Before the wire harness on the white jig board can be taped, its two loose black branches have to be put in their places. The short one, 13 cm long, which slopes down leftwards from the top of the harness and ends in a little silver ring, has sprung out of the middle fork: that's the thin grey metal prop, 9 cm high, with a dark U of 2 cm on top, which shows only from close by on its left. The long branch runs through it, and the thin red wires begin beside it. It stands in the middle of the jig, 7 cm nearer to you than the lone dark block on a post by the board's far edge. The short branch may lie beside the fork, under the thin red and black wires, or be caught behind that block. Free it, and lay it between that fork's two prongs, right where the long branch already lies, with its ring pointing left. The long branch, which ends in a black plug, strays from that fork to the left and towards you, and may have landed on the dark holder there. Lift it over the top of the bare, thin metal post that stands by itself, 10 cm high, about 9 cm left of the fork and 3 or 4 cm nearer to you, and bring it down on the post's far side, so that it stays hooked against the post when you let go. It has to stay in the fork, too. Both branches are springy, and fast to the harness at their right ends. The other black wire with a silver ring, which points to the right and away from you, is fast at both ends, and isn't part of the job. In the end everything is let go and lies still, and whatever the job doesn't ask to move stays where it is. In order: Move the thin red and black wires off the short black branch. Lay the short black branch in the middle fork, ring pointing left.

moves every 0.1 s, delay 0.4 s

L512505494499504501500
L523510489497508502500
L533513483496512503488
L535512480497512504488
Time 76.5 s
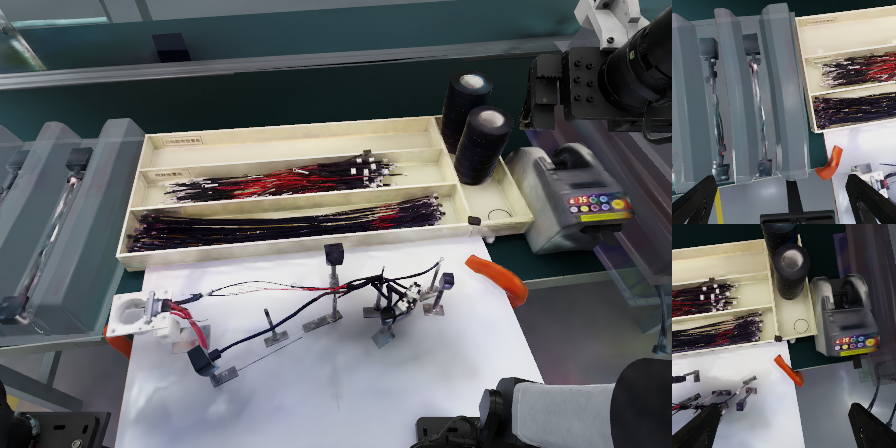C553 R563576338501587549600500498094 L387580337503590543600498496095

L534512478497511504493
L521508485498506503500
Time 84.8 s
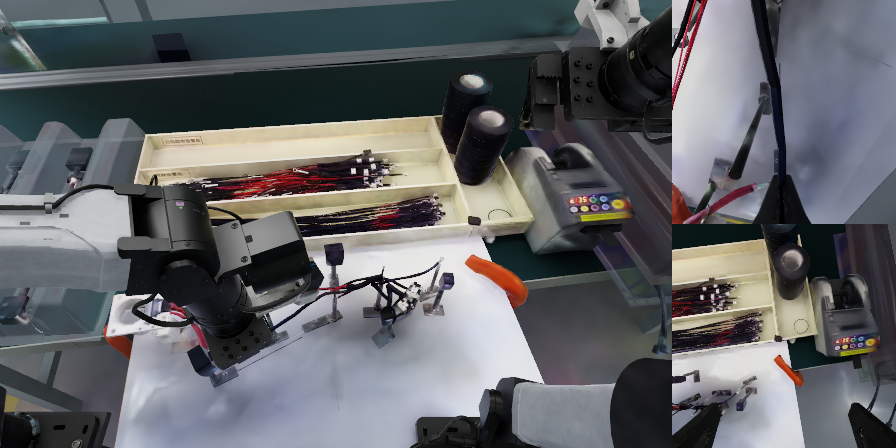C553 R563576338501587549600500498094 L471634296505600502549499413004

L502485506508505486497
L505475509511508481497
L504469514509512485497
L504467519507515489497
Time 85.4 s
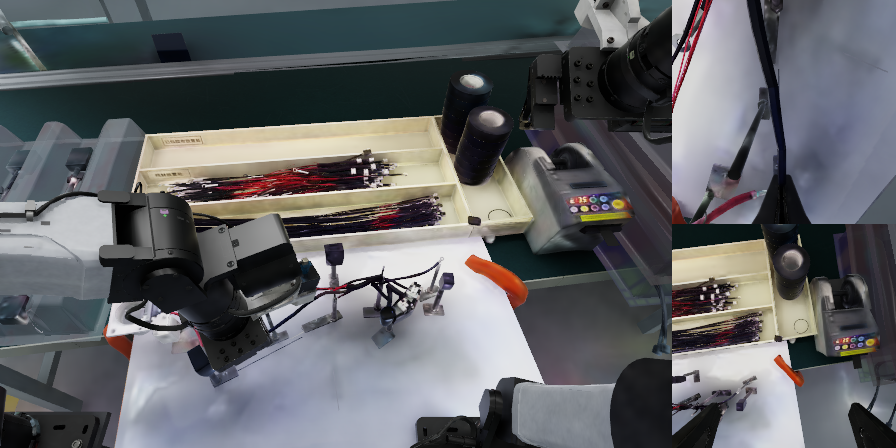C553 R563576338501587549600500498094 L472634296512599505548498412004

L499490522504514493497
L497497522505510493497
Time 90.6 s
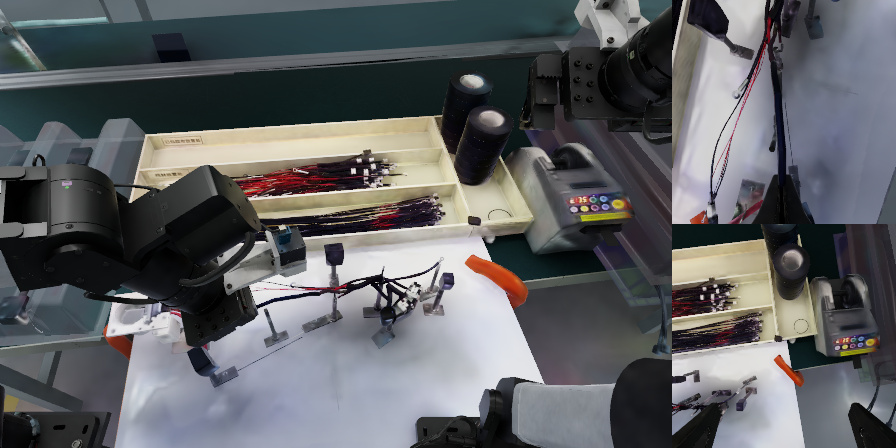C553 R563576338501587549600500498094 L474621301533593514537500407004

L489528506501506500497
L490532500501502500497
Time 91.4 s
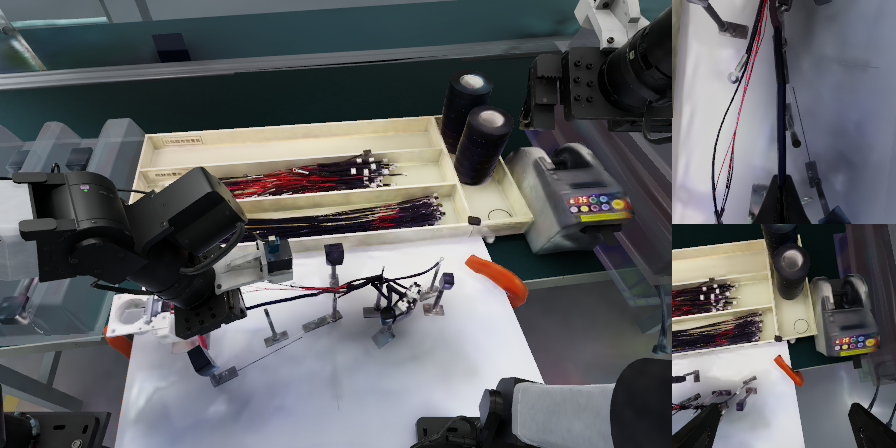C553 R563576338501587549600500498094 L469631304532594507527498404004

L500512501503495497497
L500512501503495497497
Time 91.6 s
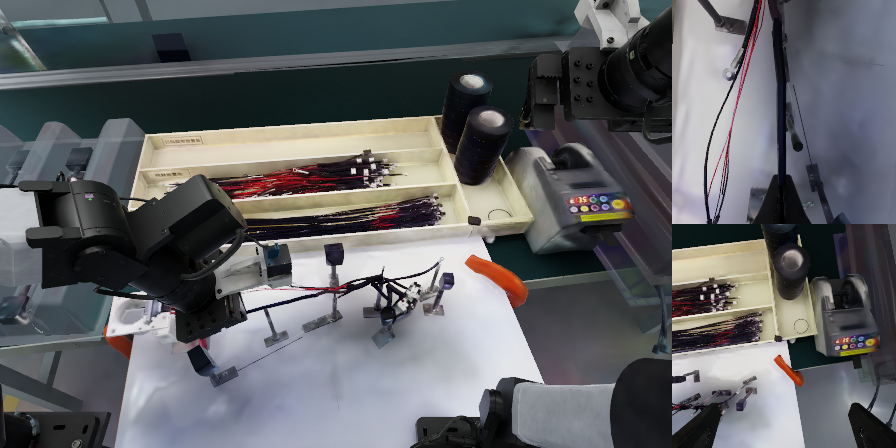C553 R563576338501587549600500498094 L469632304533594507527498404004

L500512501502495497497
L500510502502495498497
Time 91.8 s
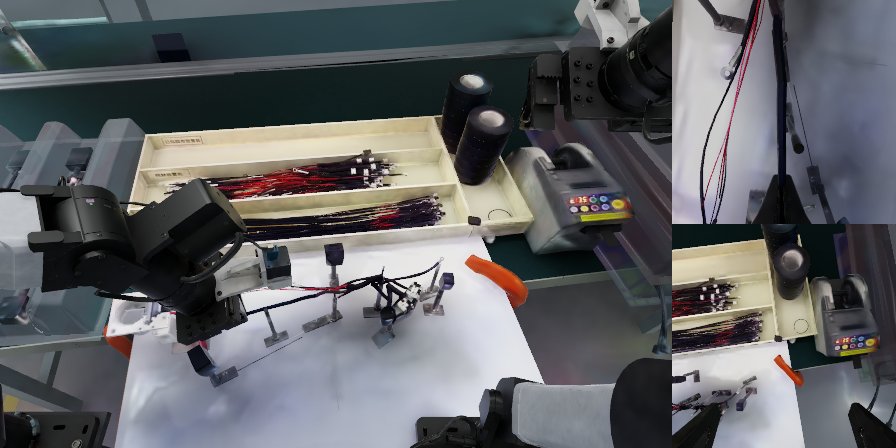C553 R563576338501587549600500498094 L469634304533594508527498404004

L500508502502496499497
L499507502502497499497
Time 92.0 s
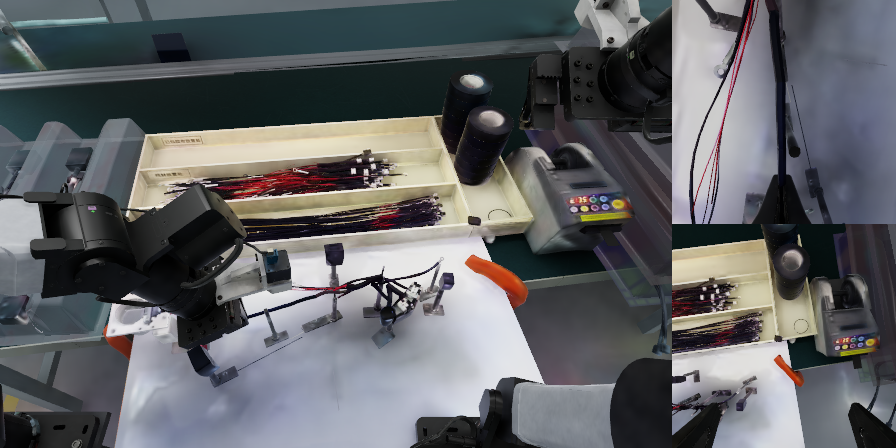C553 R563576338501587549600500498094 L469635303534594508528498404004

L499506502502497499497
L499506502502497499497
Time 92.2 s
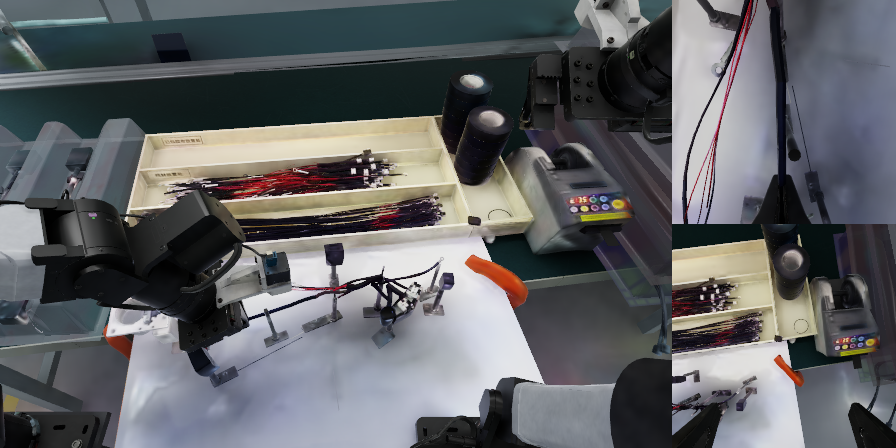C553 R563576338501587549600500498094 L469636303535593509529498404004

L499506502502497499497
L499504502501497499497
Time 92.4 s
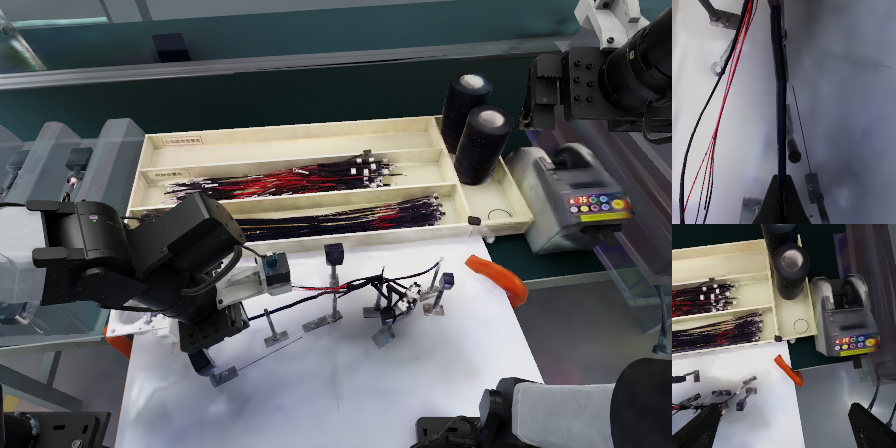C553 R563576338501587549600500498094 L469636303535593509530498405004

L499502502
L499501502
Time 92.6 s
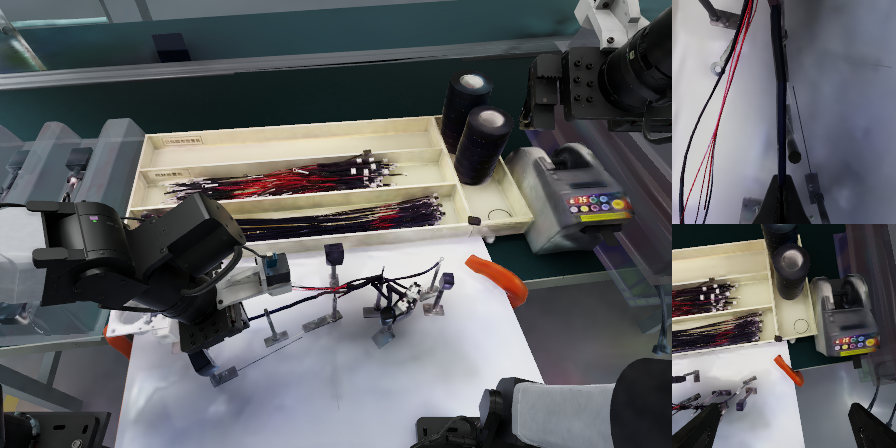C553 R563576338501587549600500498094 L469636303535593509530498405004

hold
hold
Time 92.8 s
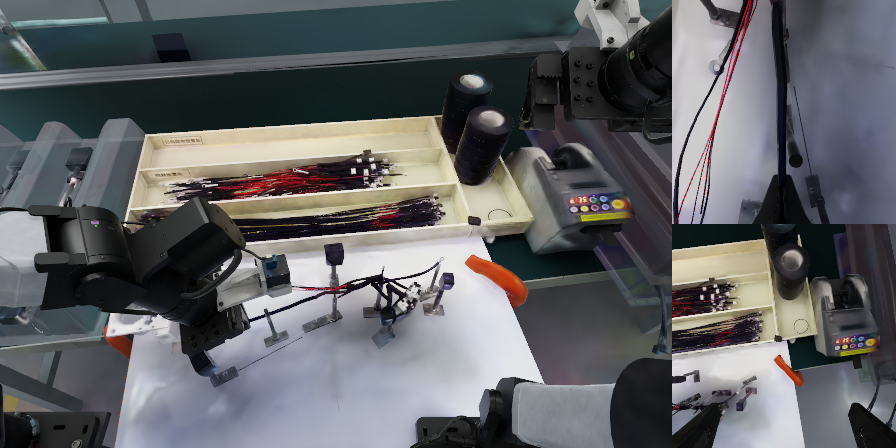C553 R563576338501587549600500498094 L469637303535593510531499405004

hold
hold
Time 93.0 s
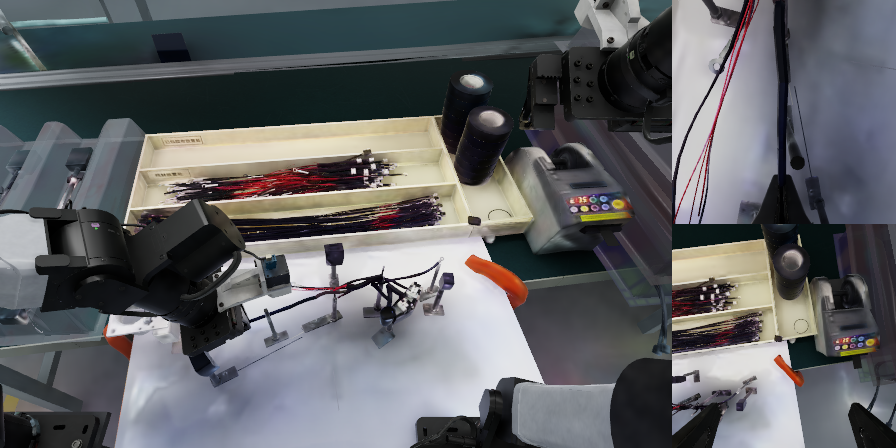C553 R563576338501587549600500498094 L469638303536593511532499405004

L500500500500501500516
L500500500500501500516
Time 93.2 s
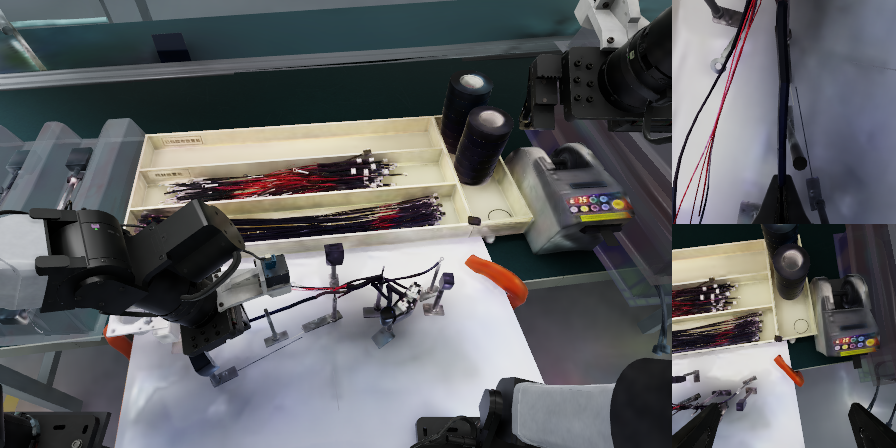C553 R563576338501587549600500498094 L469638303536593511532499405004

L500500499500501500512
hold
hold
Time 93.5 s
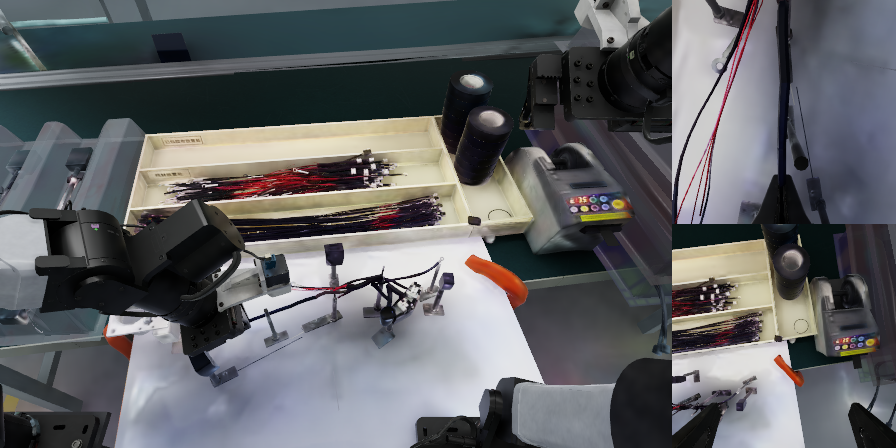C553 R563576338501587549600500498094 L469638303536593511532499405006

hold
L500489499499502500500
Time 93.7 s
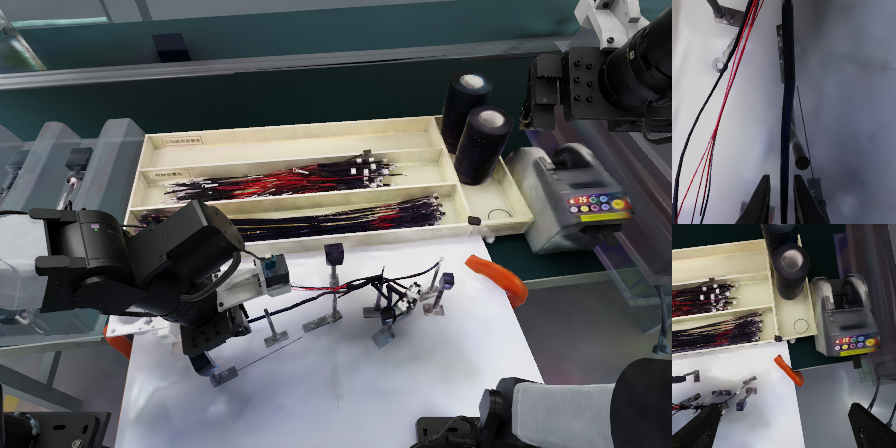C553 R563576338501587549600500498094 L469638303535593511532499405019

L499479499497503500500
L501466502496505499500
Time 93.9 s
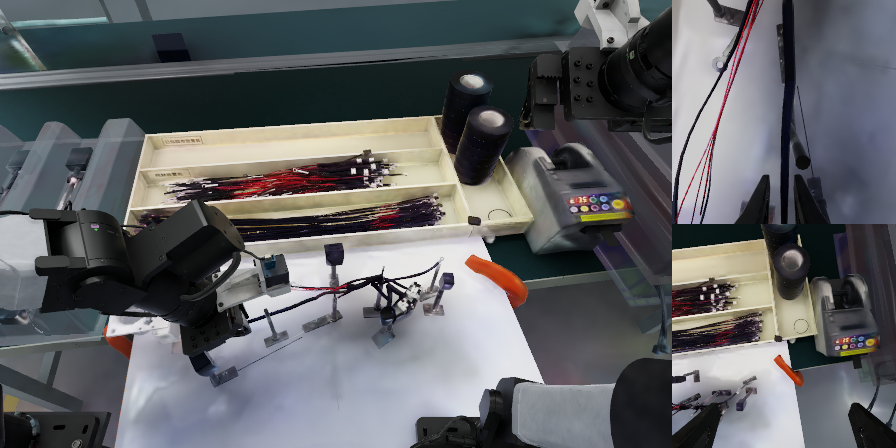C553 R563576338501587549600500498094 L469638303535593511532499405019

L505456505494506498500
L510462510489511499500
L513472512483516500500
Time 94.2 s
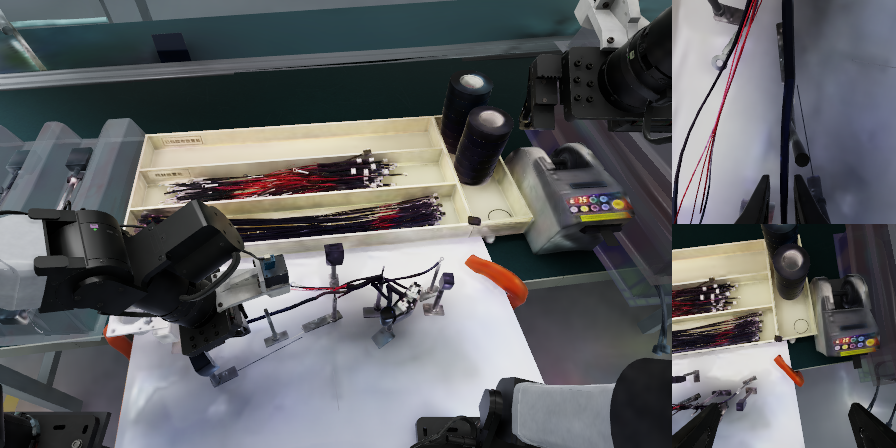C553 R563576338501587549600500498094 L468637303535593511532499405019

L517490515479520502494
L518501515476522502494
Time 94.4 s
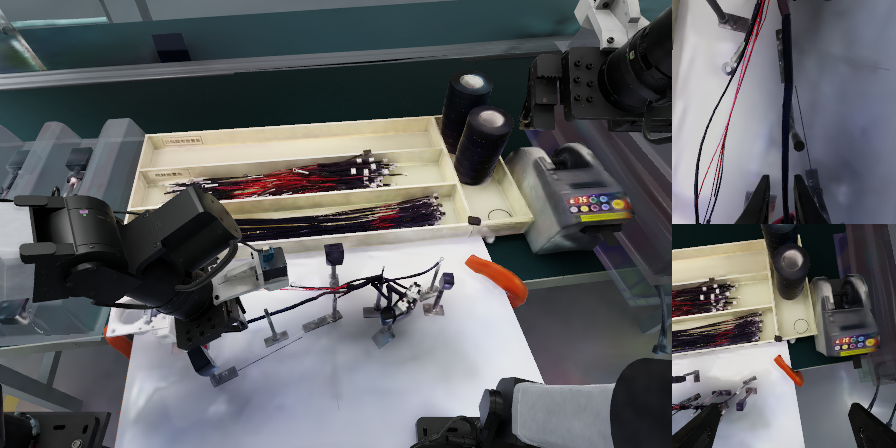C553 R563576338501587549600500498094 L469632304536593510531498405019

L521507514475523501500
L521506513476523499500
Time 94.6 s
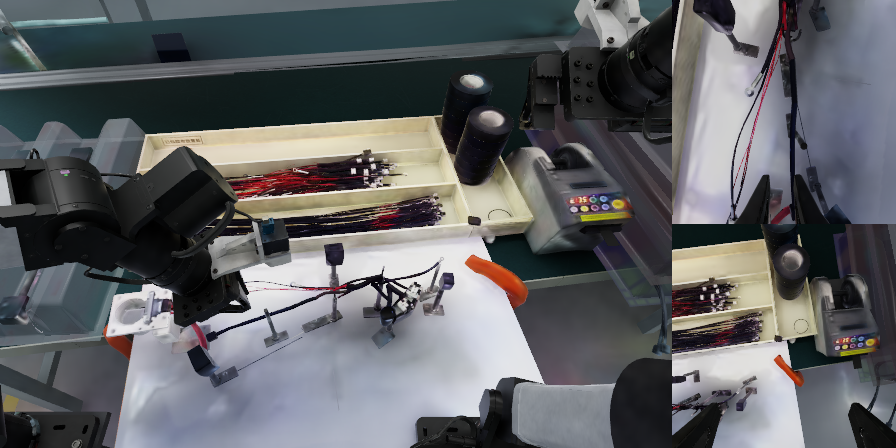C553 R563576338501587549600500498094 L471624308539592506528495404019

L515505504481518498500
L511507497482516499500
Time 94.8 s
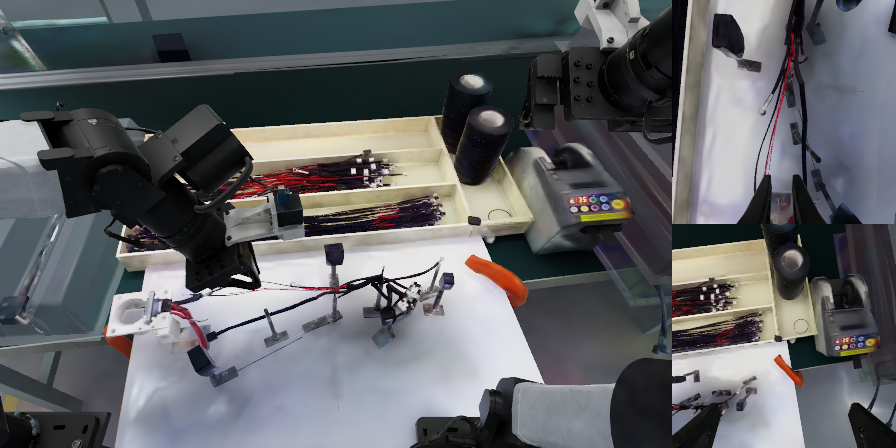C553 R563576338501587549600500498094 L475622314538592496521487403015

L508508493482515499500
L512510497483513499500
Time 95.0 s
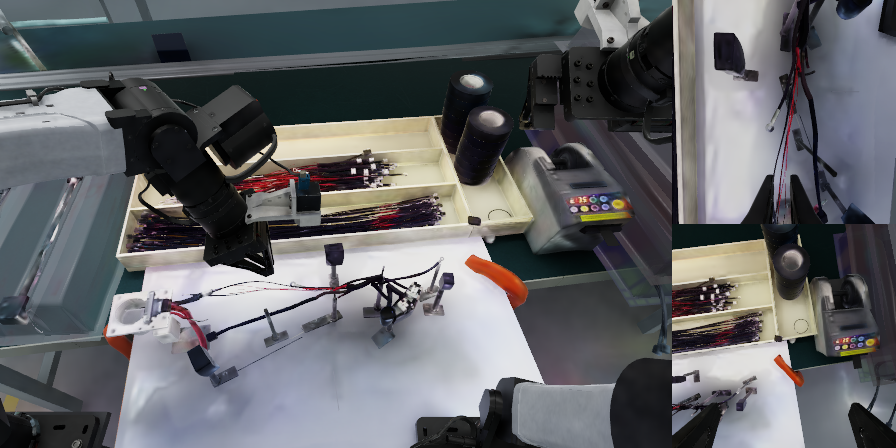C553 R563576338501587549600500498094 L479623319536592483513477403014

L506511496485509500500
L502510490487507500500
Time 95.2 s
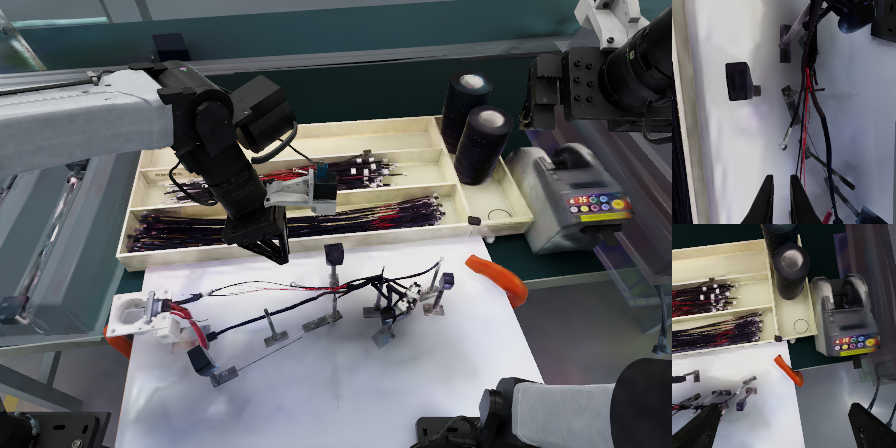C553 R563576338501587549600500498094 L482625322536590474505471404014

L501508488489505500500
L503508489491504499500
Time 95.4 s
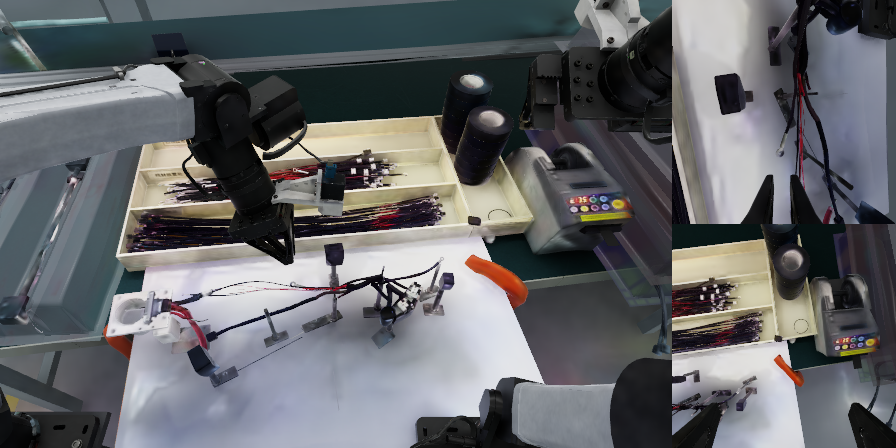C553 R563576338501587549600500498094 L485625323534588467498466406014

L505510490492503499500
L505511490492502500500
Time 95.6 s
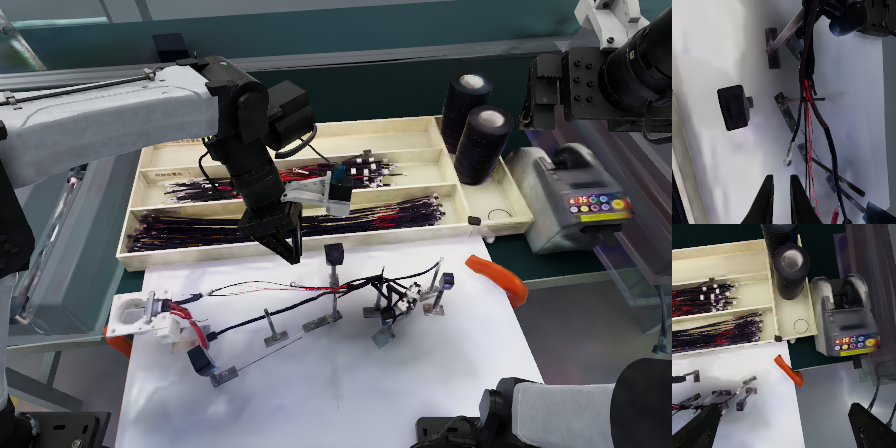C553 R563576338501587549600500498094 L486628324533586462494461408014

L506512491492502500500
L506513491492502500500
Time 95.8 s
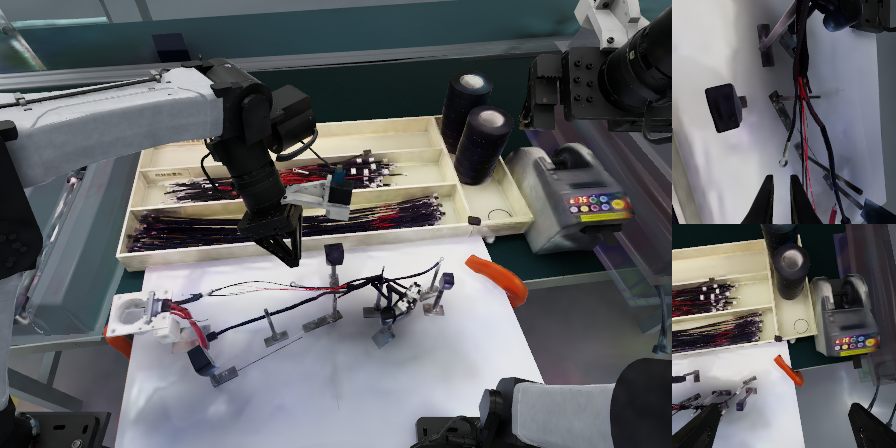C553 R563576338501587549600500498094 L486628323532586459492459409014

L506511492493502500500
L505508493494502499500
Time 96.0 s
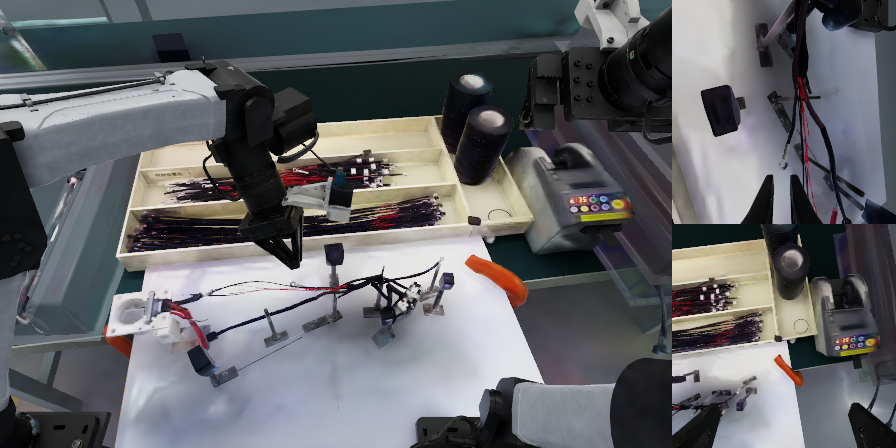C553 R563576338501587549600500498094 L486629323532585458492459409014

L505505494494502499500
L505504494494501499500
